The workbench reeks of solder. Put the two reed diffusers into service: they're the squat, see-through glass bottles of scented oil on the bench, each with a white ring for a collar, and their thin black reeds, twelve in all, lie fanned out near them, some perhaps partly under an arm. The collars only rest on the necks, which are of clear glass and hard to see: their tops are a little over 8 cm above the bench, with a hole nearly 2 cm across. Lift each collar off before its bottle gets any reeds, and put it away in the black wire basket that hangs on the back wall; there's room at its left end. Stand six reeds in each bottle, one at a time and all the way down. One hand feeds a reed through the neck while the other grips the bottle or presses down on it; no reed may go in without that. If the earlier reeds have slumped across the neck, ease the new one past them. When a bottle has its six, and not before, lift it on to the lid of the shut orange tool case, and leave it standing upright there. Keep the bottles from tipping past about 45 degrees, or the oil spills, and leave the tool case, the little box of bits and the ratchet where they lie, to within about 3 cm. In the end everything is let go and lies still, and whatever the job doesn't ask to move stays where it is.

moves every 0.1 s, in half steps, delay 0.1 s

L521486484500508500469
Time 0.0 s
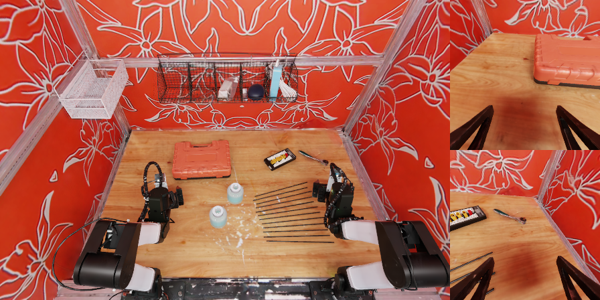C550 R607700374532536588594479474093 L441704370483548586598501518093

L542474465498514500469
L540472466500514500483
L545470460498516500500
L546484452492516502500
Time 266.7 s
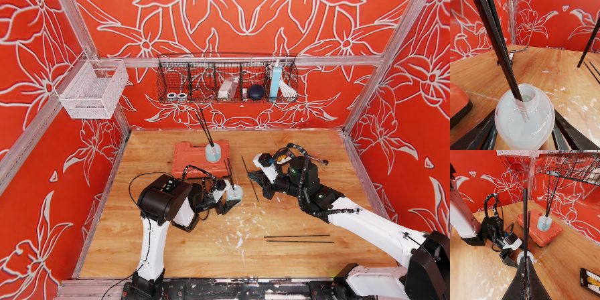C550 R519665359421530553555495583002 L511709366588519543544499410068

R465426542527516544499
R475422538525514536499
R479430529522510528499
R482438522519508525499
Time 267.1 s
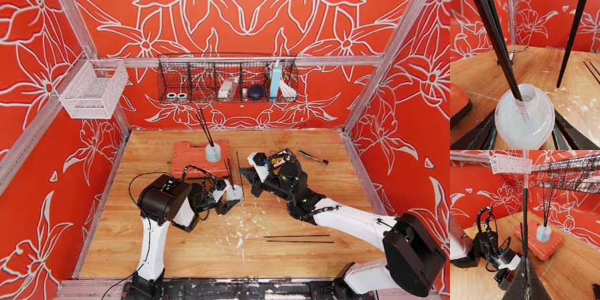C550 R512665364421517560560499580002 L511709366588519543544499410068

R485440519516506521499
R487440519516506521499
R487438519516506519499
R485440517516506519499
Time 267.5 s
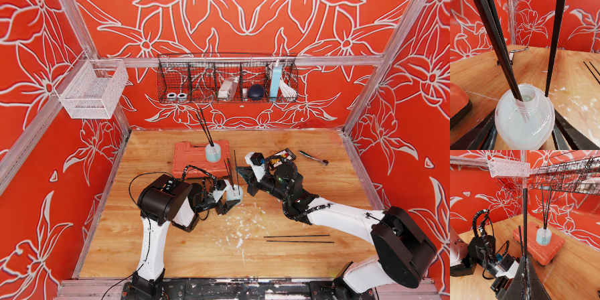C550 R510666366422513561562500579002 L511709366588519543544499410068

R487442517516504517499
R492444512513504516499
R496444511513504514499
R496444511513504514499
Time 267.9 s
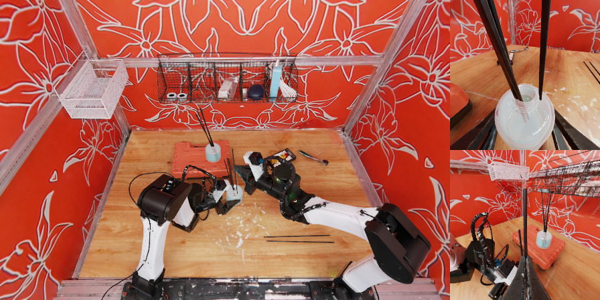C550 R508666367422510562562500578002 L511709366588519543544499410068

R498444509513504514499
R498444509513504512499
R498444509513504512499
R498446509513502512499
R498448509513502512499
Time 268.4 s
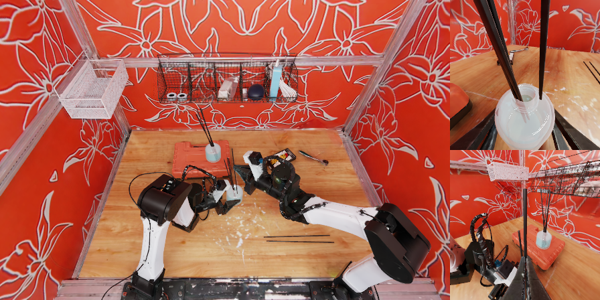C550 R508664368423509562563500578002 L511709366588519543544499410068

R501462504510502508499
R502478502505502505499
hold
R501512496
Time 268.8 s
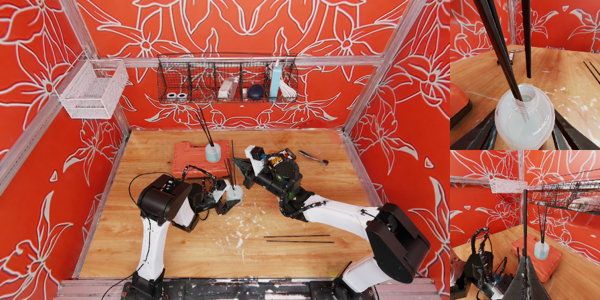C550 R507657369423500564564499577002 L511709366588519543544499410068

R501514496
R501514496
R501514496
R501512496
R501510496
R501506496
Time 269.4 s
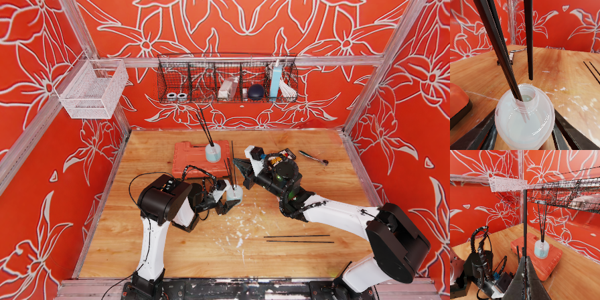C550 R507658369423503564564499577002 L511709366588519543544499410068

R501502496
hold
hold
R502504498
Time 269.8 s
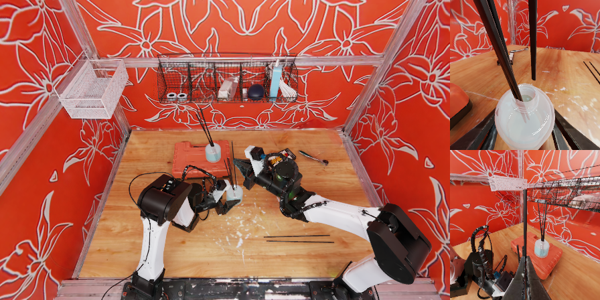C550 R507658369423503564564499577002 L511709366588519543544499410068

R500506498
R500502500
hold
hold
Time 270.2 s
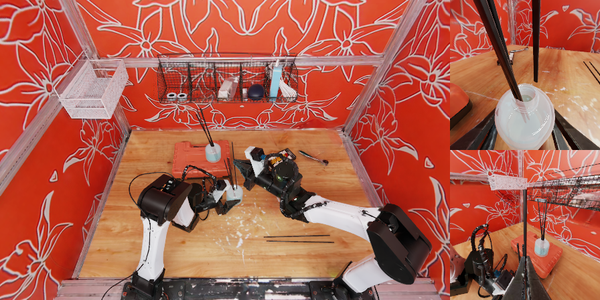C550 R508659369423503564564500577002 L511709366588519543544499410068

hold
R497502505
R496506509
R493508514
R493508514
R493512514
R492514512
R494516511
R496520511
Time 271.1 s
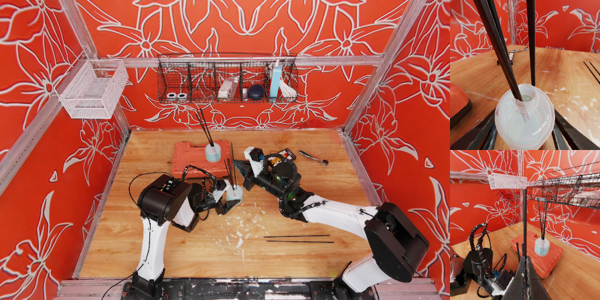C550 R507660369423504564564500577002 L511709366588519543544499410068

R496526509
R497530507
R497534507
R497532507
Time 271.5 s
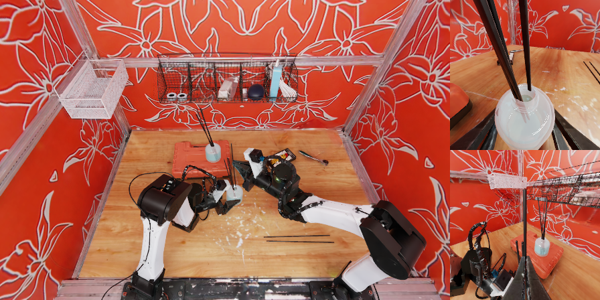C550 R507662369423503564564500577002 L511709366588519543544499410068

R497530507
R497524507
R497524507
R497526507
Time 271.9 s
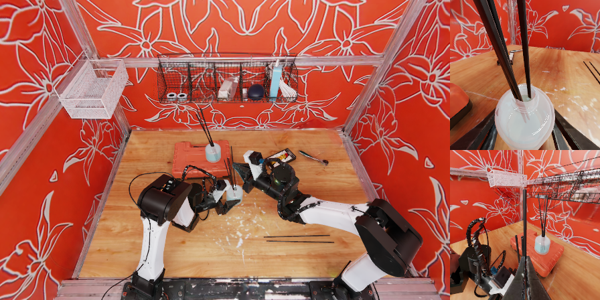C550 R507664369423503564564500577002 L511709366588519543544499410068

R497532507502500498499
R497536507
R497534507
R497532507
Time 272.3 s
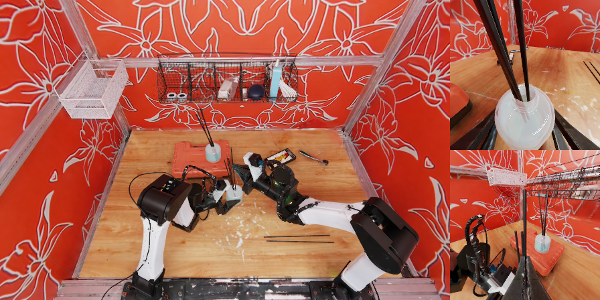C550 R507668370423503564564500577002 L511709366588519543544499410068

R497530507
R497530507504500497499
R497530507
R497532507503500495499
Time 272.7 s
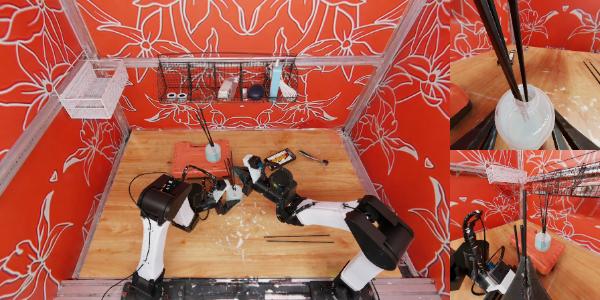C550 R507670370423503564564500577002 L511709366588519543544499410068

R497532505503500495499
R497532505505500495499
R497534505505500495499
R497532505505500495499
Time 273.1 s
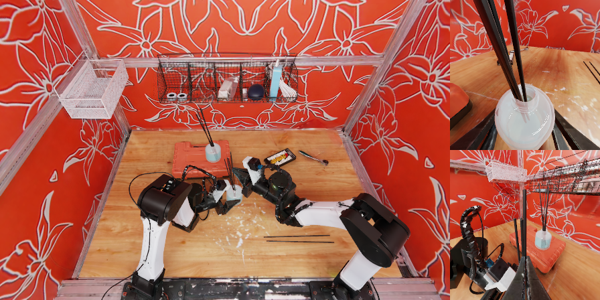C550 R507673370423503564564499577002 L511709366588519543544499410068

R497532505505500495499
R499530504505500495499
R499532504
R498532502
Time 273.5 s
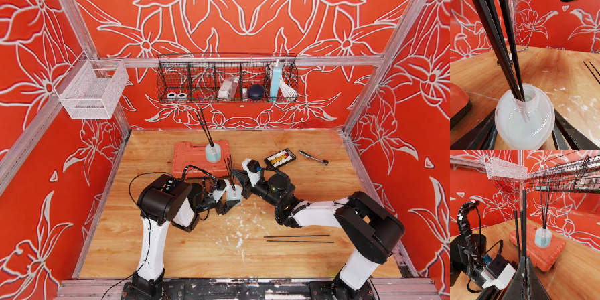C550 R507676370423504564564498577002 L511709366588519543544499410068

R500534502
R500528502
R499522504
R499516504
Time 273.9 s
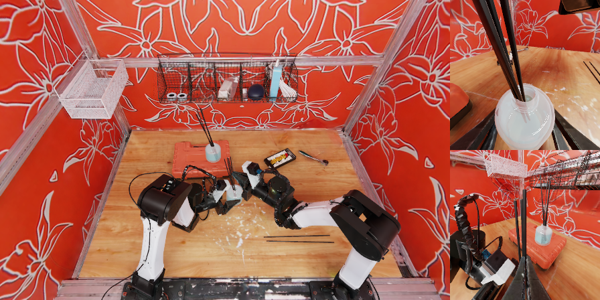C550 R507678370423504564564498577002 L511709366588519543544499410068

R499516504
R499516504
R499518504
R499516504
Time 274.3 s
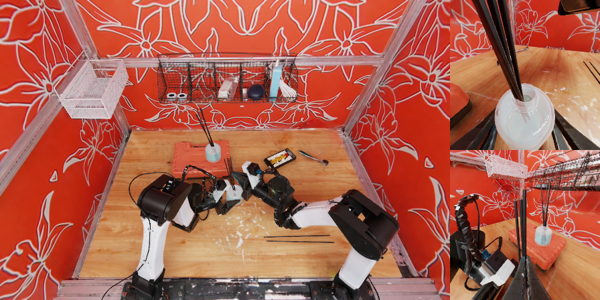C550 R507679370423503564564497577002 L511709366588519543544499410068

R500508502
hold
hold
hold
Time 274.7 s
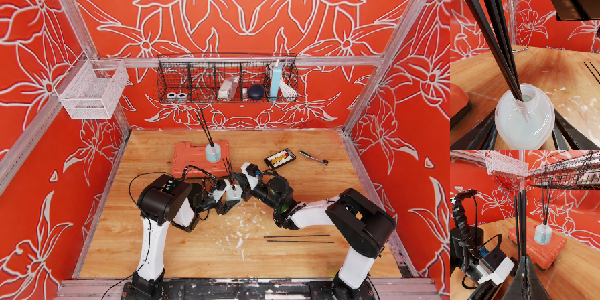C550 R507680370423504564564496577002 L511709366588519543544499410068

hold
hold
hold
hold
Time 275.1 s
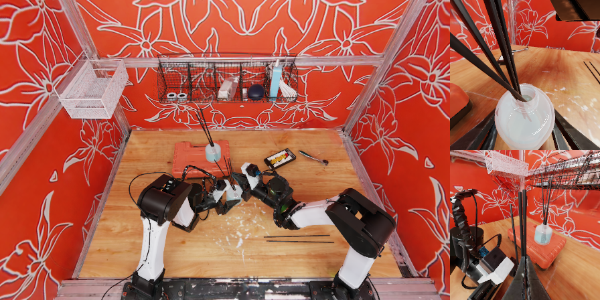C550 R507680370423504564564495577002 L511709366588519543544499410068

hold
hold
hold
hold
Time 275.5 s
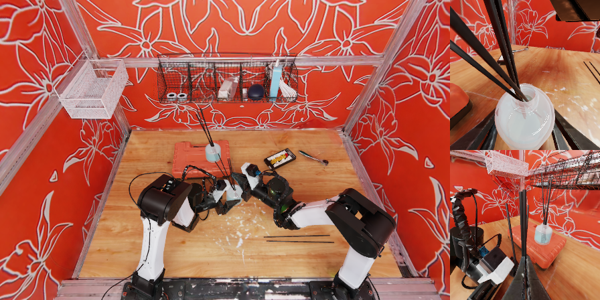C550 R507680370423504564564495577002 L511709366588519543544499410068

hold
R500500500498498500515
R500500500498498500515
R498500500498500500511
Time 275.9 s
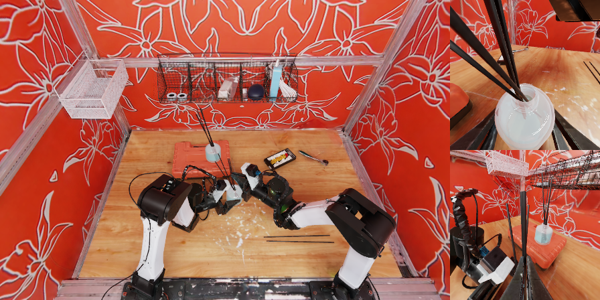C550 R507680370423504564563495577010 L511709366588519543544499410068

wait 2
R503500504
R526500485
R548498466498500498500
R548494462
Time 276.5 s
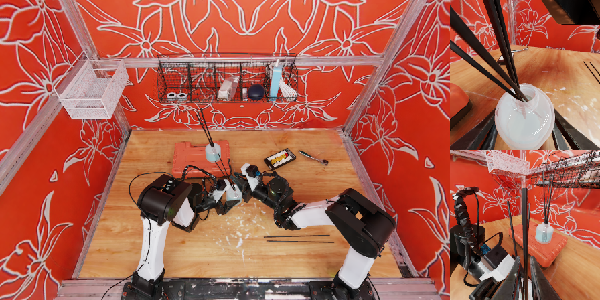C550 R508682368423506563563496577016 L511709366588519543544499410068

R551482461500494490500
R553488457498488478500
R547502458495488476500
R540522457491486467500
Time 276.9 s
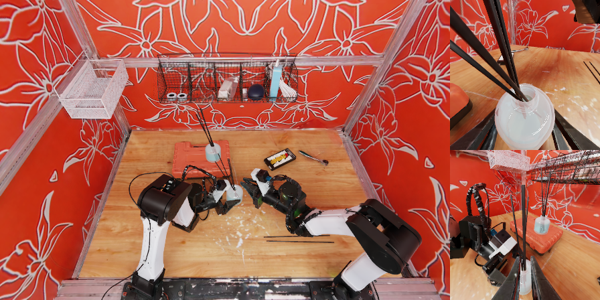C550 R517680363422511562562495578016 L511709366588519543544499410068

R534546457486482458500
R542560453480480449500
R548558452479480447500
R545556450479478445500
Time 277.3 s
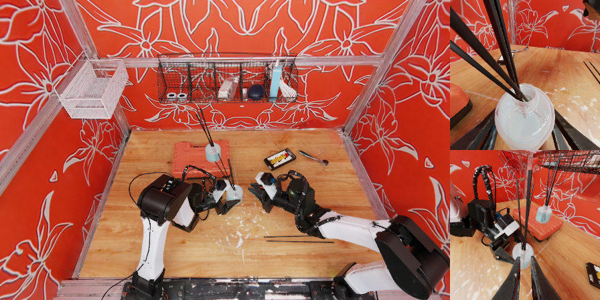C550 R524684357422528557556489582016 L511709366588519543544499410068

R543550451481476447500
R545546448481476447500
R546546446481474447500
R548544446481474447500
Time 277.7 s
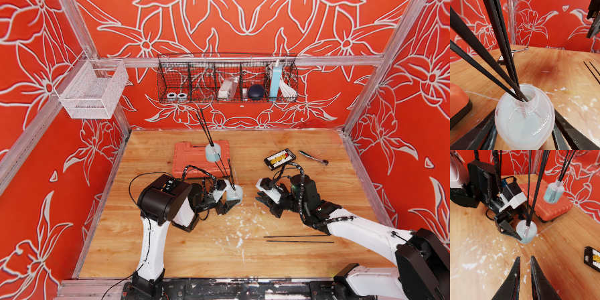C550 R532692351429555545544484588016 L511709366588519543544499410068

R550542445481474447500
R554540444482476449500
R557540446481478447500
R561540449481478447500
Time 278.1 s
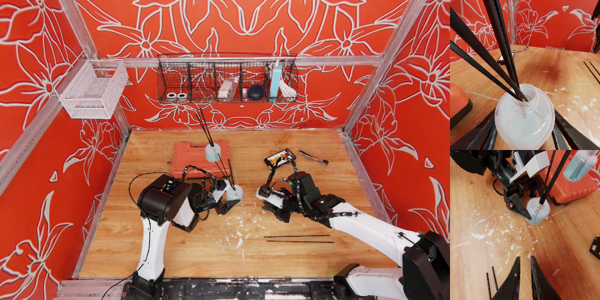C550 R537697345439572533532484593016 L511709366588519543544499410068

R562542451481478445500
R561544449481478445500
R563544447479478445500
R563540447479478445500
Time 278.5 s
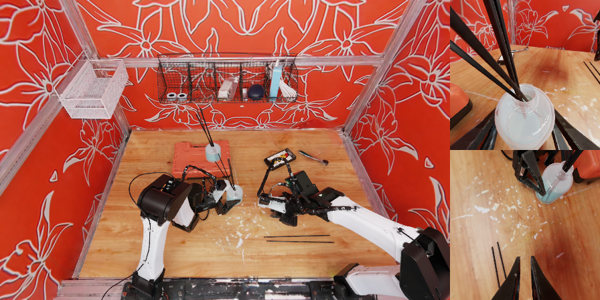C550 R546702340456587522521486597016 L511709366588519543544499410068

R560536445479478445500
R561536447481476445500
R559536449482478449500
R549524460486482460500
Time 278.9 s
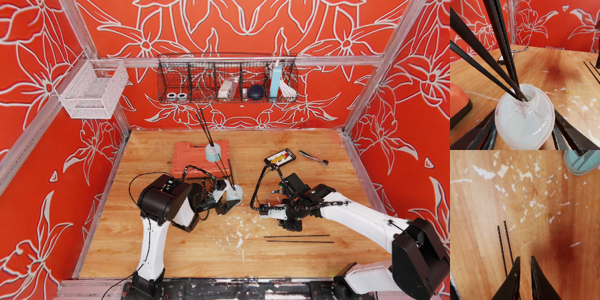C550 R554709333479597510508491599016 L511709366588519543544499410068

R538522468488486470500
R530522476491488477500
R526524478492490479500
R524526477490490482500
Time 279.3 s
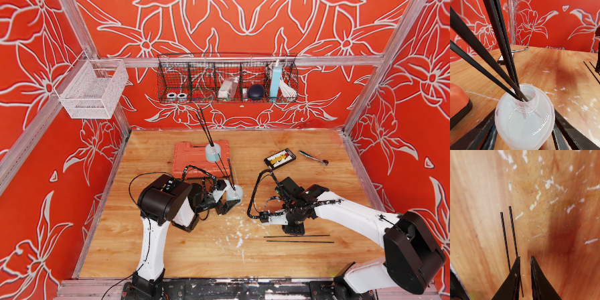C550 R557711332489599507504493600016 L511709366588519543544499410068

R522526475491490484500
R520524476491490485500
R518522478491492487500
R516520480493492487500
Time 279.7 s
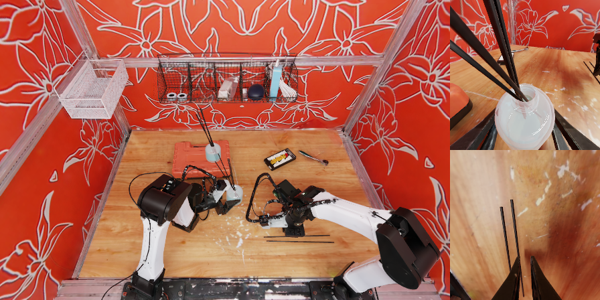C550 R559715330494600505502495600016 L511709366588519543544499410068

R516520480494492489500
R515514481494492491500
R513510481494492491500
R511506484495494493500
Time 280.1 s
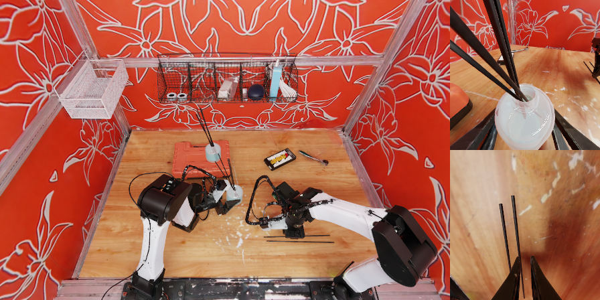C550 R560717330497600504501496600016 L511709366588519543544499410068

R511504484495494493500
R511504484493494493500
R511504484493494493500
R511504484493494493500
R509502484495496495500
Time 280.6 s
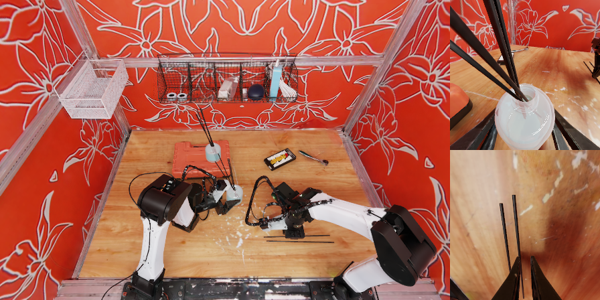C550 R560717329498600503499497600016 L511709366588519543544499410068

R508502488495498497500
R507500493
R504498497
hold
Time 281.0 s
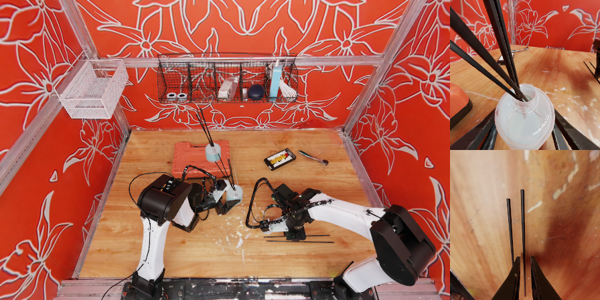C550 R561717328500600501498499600016 L511709366588519543544499410068

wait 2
R498504502
R498512500
R498516500
R496520503
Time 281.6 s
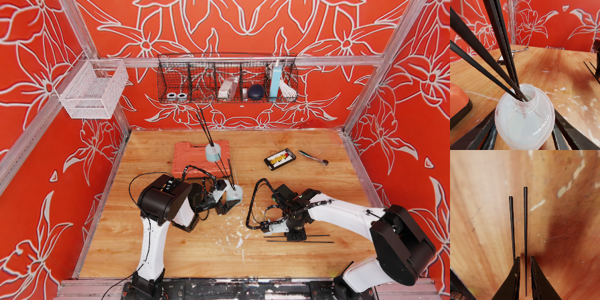C550 R562718327500600500497500600016 L511709366588519543544499410068

R493516507
R492510510
R492506510
R494504509
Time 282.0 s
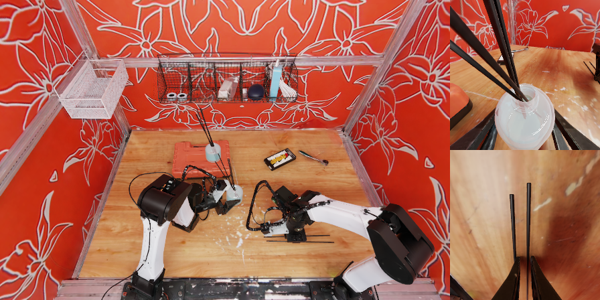C550 R562720327501600500497500600016 L511709366588519543544499410068

R493504507
R493504507
R495504505
R495504505
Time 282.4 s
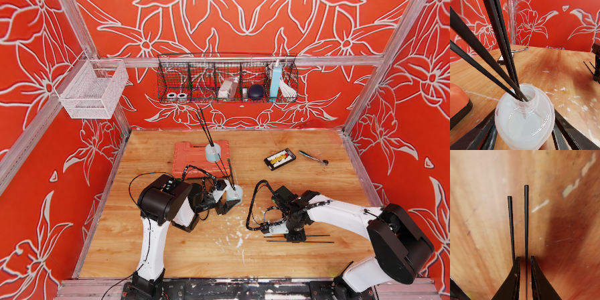C550 R562720327500600501497499600016 L511709366588519543544499410068

R495504505
R495504505502500502485
R495504505502500502485
hold
hold
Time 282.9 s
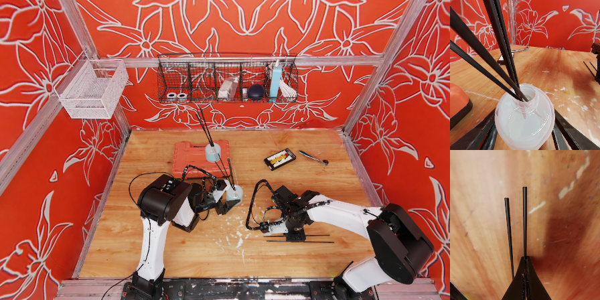C550 R561720328500600502497498600002 L511709366588519543544499410068

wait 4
R500482500499500496499
R500462500500500490499
R500424500499500494499
R500388500500500498499
R491378508505506513499
